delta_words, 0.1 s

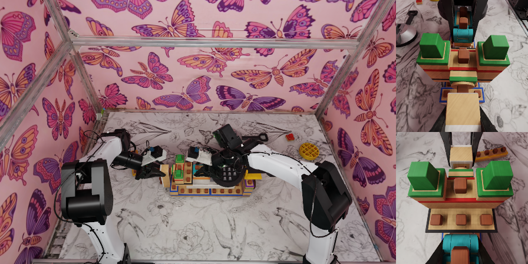R 7 748 435, -72 69 2, 1 -3 100, 31. L -121 752 436, 83 56 0, 0 1 -100, 31. Camera 879, 1 77 64, 100 -1 0

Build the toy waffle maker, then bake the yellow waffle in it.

R left 2 tipnear 1 ccw 1 tipleft 1 close 15 L right 0 close 15
